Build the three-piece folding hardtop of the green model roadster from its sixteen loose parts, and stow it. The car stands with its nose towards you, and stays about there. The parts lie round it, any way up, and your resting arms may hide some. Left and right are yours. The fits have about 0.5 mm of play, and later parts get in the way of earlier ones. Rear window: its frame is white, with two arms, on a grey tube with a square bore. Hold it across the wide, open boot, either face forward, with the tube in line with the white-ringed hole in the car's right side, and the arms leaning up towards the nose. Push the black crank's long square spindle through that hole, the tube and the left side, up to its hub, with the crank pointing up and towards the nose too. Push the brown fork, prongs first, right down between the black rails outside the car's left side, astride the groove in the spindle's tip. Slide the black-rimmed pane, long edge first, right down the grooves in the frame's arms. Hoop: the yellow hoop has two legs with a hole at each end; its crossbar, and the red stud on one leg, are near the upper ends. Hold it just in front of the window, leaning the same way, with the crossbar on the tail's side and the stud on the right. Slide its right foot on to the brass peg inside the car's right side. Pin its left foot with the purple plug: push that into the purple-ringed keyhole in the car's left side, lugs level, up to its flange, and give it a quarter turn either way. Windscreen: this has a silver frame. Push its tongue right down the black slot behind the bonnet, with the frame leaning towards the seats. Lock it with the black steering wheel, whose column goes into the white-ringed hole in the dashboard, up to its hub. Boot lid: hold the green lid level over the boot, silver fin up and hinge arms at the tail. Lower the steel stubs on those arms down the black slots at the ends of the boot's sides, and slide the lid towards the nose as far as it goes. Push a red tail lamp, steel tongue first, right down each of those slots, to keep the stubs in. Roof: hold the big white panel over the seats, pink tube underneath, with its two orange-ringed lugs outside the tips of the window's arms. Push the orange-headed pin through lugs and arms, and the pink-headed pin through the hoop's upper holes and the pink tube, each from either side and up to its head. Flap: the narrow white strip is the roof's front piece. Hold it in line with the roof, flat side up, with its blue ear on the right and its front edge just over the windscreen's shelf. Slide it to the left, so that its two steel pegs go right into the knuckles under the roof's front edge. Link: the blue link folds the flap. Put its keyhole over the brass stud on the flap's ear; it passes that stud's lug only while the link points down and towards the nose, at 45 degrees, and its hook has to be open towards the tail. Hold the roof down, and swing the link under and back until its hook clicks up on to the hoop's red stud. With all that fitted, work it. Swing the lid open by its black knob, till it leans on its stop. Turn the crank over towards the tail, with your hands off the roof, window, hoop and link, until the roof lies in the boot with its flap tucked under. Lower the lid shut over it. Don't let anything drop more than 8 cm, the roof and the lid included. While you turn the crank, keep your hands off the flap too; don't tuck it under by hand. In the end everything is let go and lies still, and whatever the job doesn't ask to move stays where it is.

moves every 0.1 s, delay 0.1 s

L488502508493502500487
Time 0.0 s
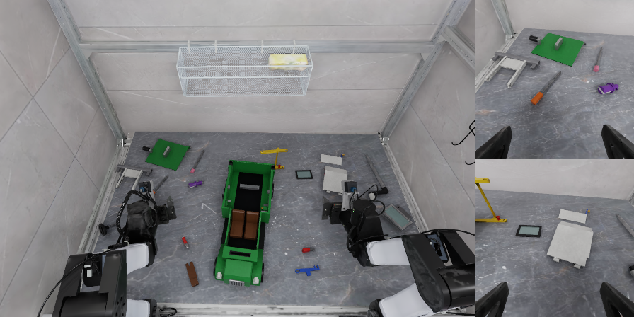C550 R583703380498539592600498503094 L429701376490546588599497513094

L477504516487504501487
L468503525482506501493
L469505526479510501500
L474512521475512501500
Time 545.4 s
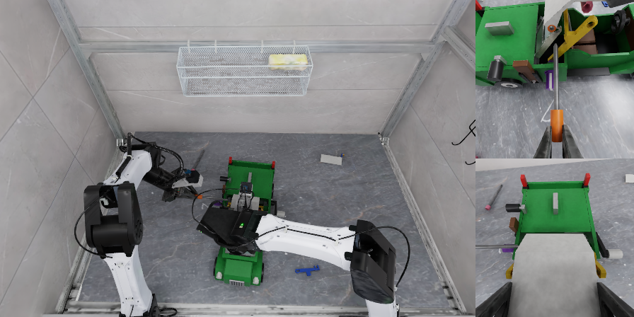C550 R503685356510565575599503484083 L465693377571571496488507401012

R500507497496499498490
R500507497496499498490
R500507497496499499490
R499507497497499499490
R499507497497499499490
R499507497497499499490
R499507497497499499490
R499507496496499499490
R499508495496499499490
R499507496496499499490
R499507496496499499490
R499507496496499499490
R499507496496499499490
R499508496496499499490
R500507496497499499490
R500507496497499499490
R500507497497499499490
R500507497497499499490
R500507497497499499490
R500507497497499499490
R500507496497499499490
R500507497497499499490
R500506497497499499490
R500506497497499499490
R500506497497499499490
R500506497
R500506497
R500506497
R500506497
R500506497
R500506497
R500506497
R500507497
R501507498497500500490
R501507498497500500490
R501507498497500500490
R500507497497500500490
R500507497497500500490
R500507497497500499490
R500507497497500500490
R500507497497500500490
R500507497497500500490
R500504499498500500490 L502500499
R500501500499500500490 L504500499499500500490
R499498501500500500490 L505500499498500500490
L506500499497500500490
L508500498496500500490
L509501498495500500490
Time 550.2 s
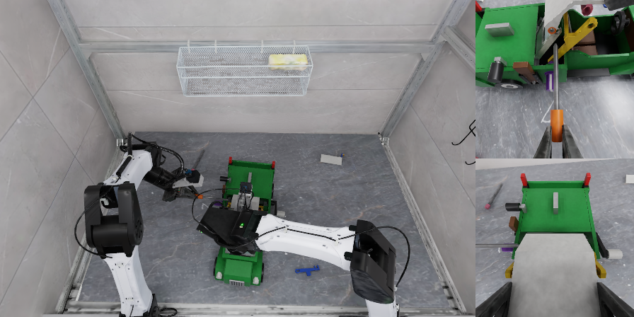C550 R504685356510565575599502485083 L466693377571571496487508401012

L509502497494500500490
L507503498495500500490
L504504498495500500490
L503506498495500500490
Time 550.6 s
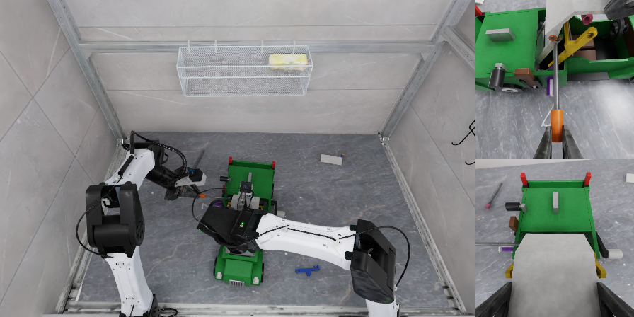C550 R504685356510566574599502485083 L467692377571571495487507401012

L503506498495500500490
L503507498496499500490
L503508498496500500490
L503508498496500500490
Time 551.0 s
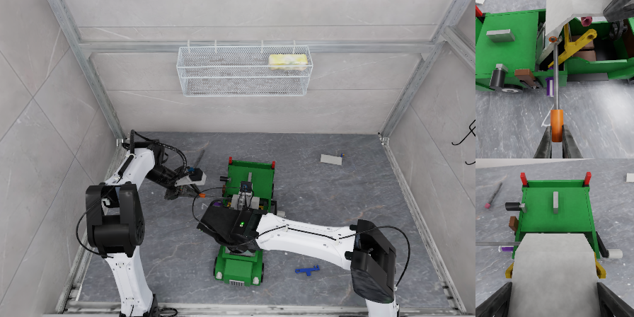C550 R504685356510566574599502485083 L467691377571571495487506401012

L503508498496500500490
L503508498496500500490
L503508498496500500490
L503508498496500500490
L503508498496500500490
L502508498496500500490
L501507499496500500490
L500506499
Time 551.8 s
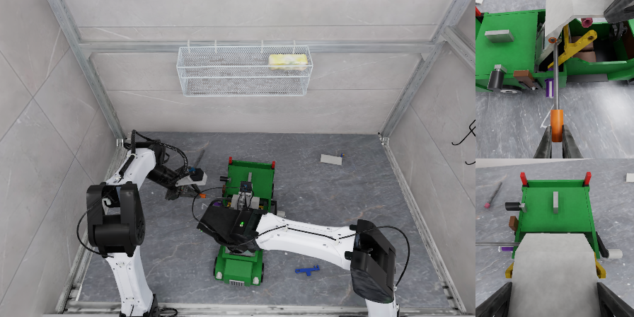C550 R504685356510566574599502485083 L468692376571571494487505401012

L500504499
L500502500
L500503500
L500502500
L500502500
L500503500
L500503500
L500503500
L500503500
L500503500
L500502500
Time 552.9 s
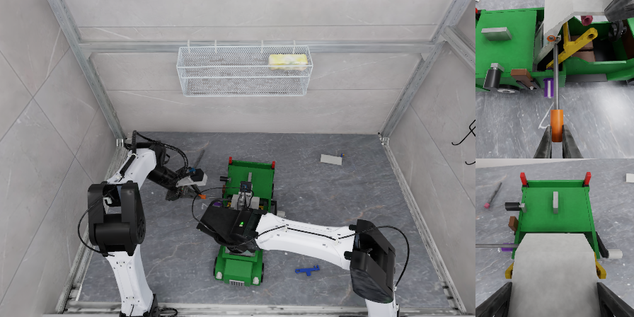C550 R504685356511566574599502484083 L468693376571570493487503401012

hold
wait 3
L503500500
L506500499498500501490
L506500499
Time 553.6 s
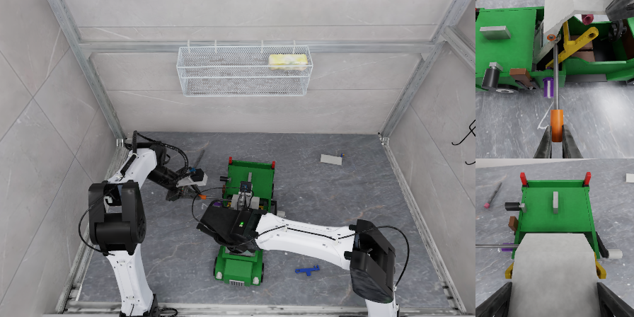C550 R504685356511566574599502484083 L469693376571570492487502401012

L507500500
L506501500
L506501500
L507501500
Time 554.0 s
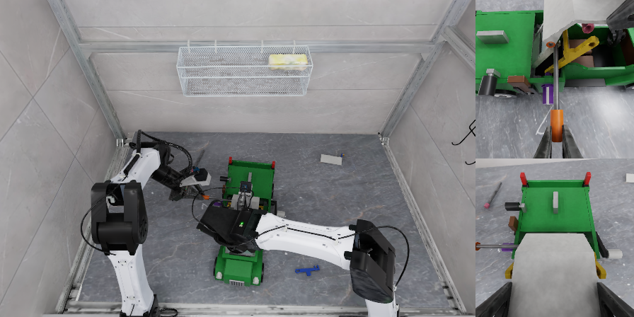C550 R504685356511566574599502484083 L471693376570571490487500401012

L509501500
L510500500
L509500499501500499490
L509500499
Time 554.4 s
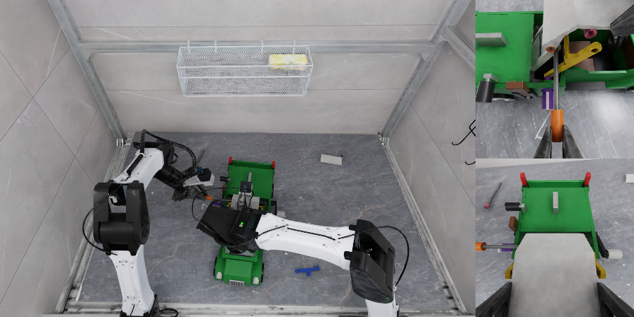C550 R504685356511566574599502484083 L474693375569571489486499401012

L508499499
L508499499
L509499499
L508499499502499498490
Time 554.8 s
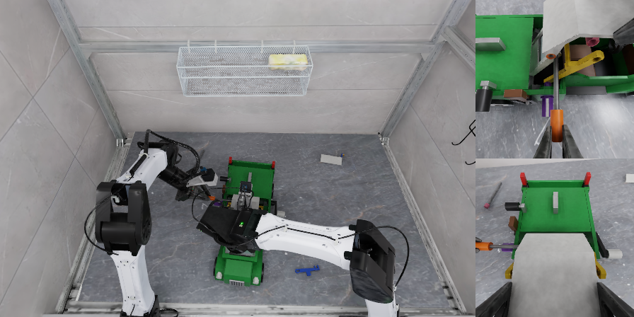C550 R504685356511566574599502484083 L476694375570571489486498401012

L508498499503499498490
L508498499503499499490
L507497499504499500490
L507497500504499501490
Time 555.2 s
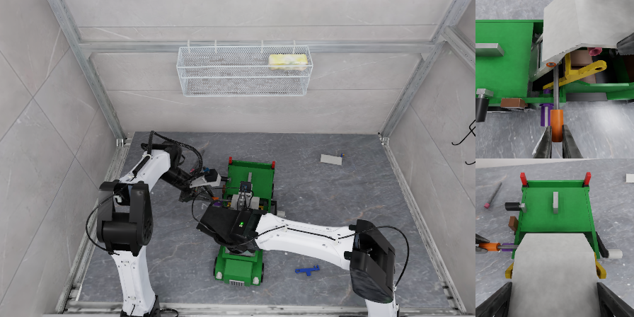C550 R504685356511566574599502484083 L479694375571569488486497401012

L506496500504499501490
L505496500504499501490
L505496500505500501490
L505496500505500501490
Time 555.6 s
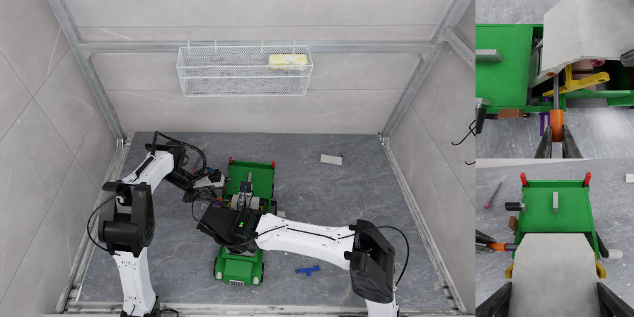C550 R504685356511566574599502484083 L482694374571569488487496401012

L505496500505500501490
L505496500505499501490
L506496500505499501490
L505496500505499501490
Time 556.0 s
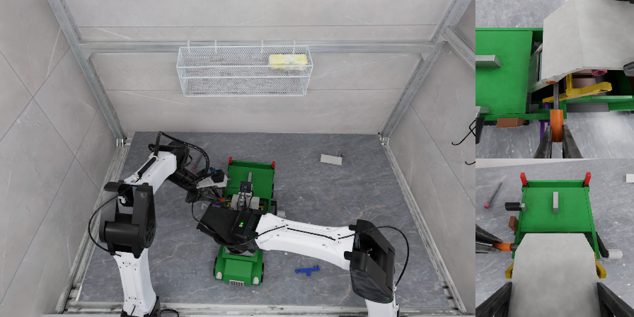C550 R504685356511566574599502484083 L484694374571569488486497401012

L505496500505499501490
L505496500505499501490
L505496500505500501490
L502497501505500502490
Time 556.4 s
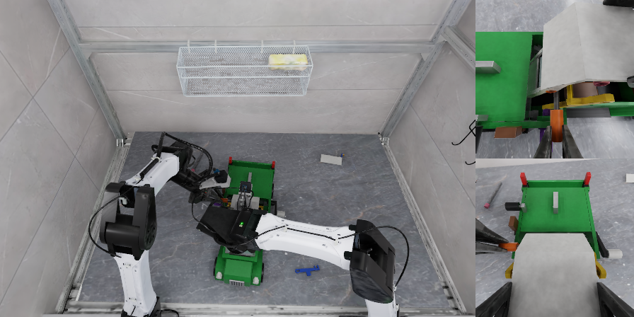C550 R504685356511566574599502484083 L486694373572569488487497401012

L498497502505499502490
L496497502504499502490
L495497502504499502490
L495497502505499502490
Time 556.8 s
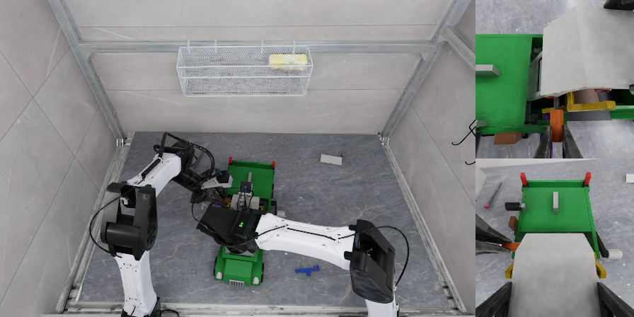C550 R504685356511566574599502484083 L487694373572569488486497401012

L495497502505499502490
L495497502505499502490
L495497502505499502490
L495497502505499502490
L495497502504499502490
L497498502503500502490
L499499501
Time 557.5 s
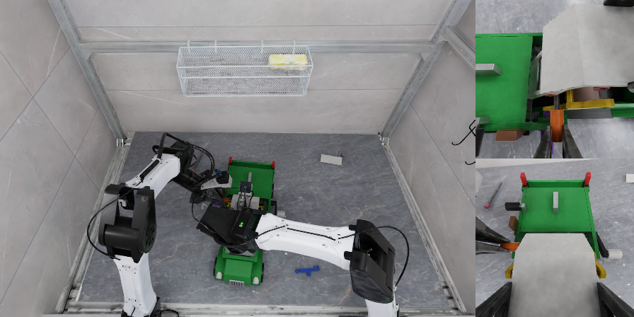C550 R504685356511566574599502484083 L486694373570570490487500401012

hold
L499498501
L499498501
L498498501
L498498501
L499498501
hold
L499498501
L498498501
L499498501
L499498501
L499498501
L499498501
L499499501
L499498501
L499498501502500502490
L499498501502500504490
L499498501502500504490
L499499501502500503490
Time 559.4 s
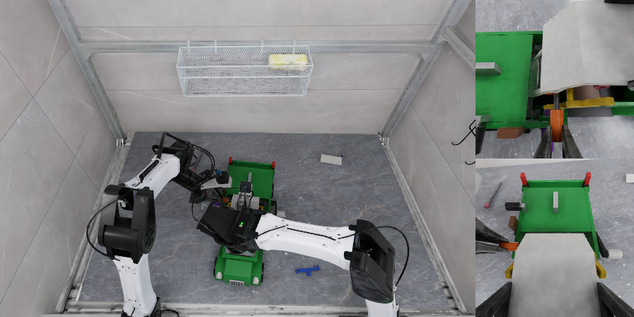C550 R504685356511566574599502484083 L486694373569572491487500401012

L500499502
hold
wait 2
L501500501
L501501501
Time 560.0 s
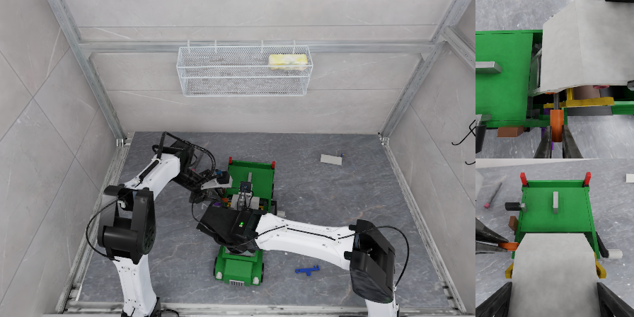C550 R504685356511566574599502484083 L486693373568572491487500401012

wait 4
L503500500501501500490
L505499500
L507498499
L508498499
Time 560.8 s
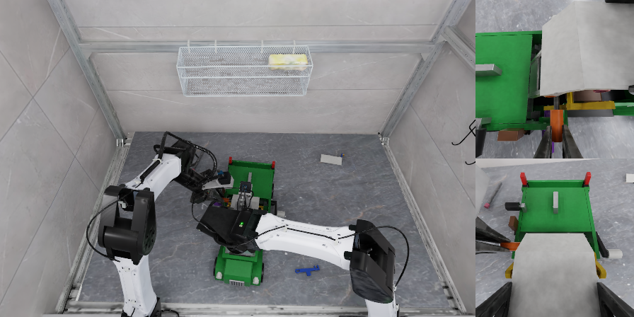C550 R504685356511566574599502484083 L487693373568573492487501401012

L511498499
L513499499500501498490
L515499499
L518498498501502497490
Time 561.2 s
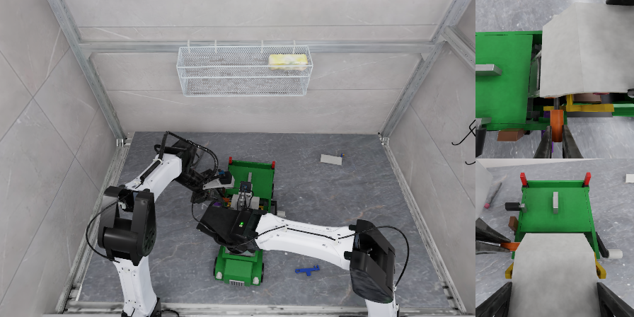C550 R504685356511566574599502484083 L487693373567574492487501401012

L520497497501503495490
L521496497501504494490
L524495496500504492490
L526493495500505491490
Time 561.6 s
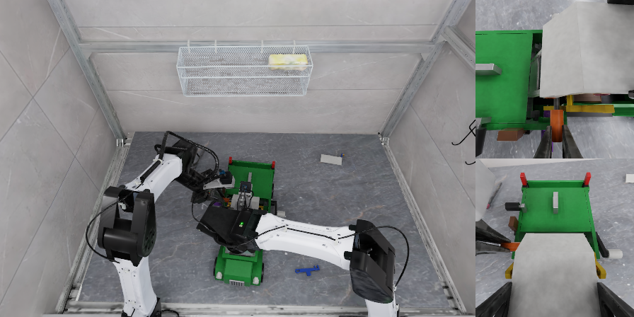C550 R504685356511566574599502484084 L487693373566574492488500401012

L527492495500505490490
L500500500500500500490
hold
hold
L502500499
hold
L500500500
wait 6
L499501501
L498502502502501499490
L498502502
L498502502
L498502502
L498502502
L498502502
L498502502
L499502501
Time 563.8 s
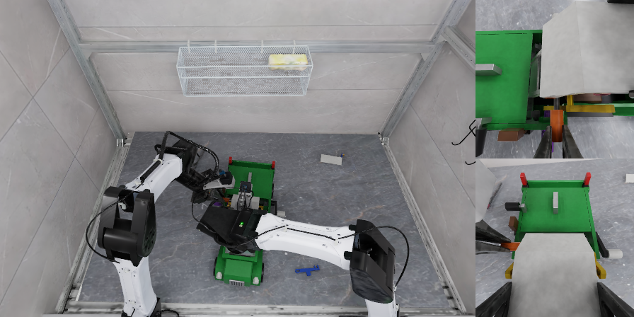C550 R504685356511566574599502484084 L487693373566574492487501401012

hold
hold
L503501500
L506500499500501499490
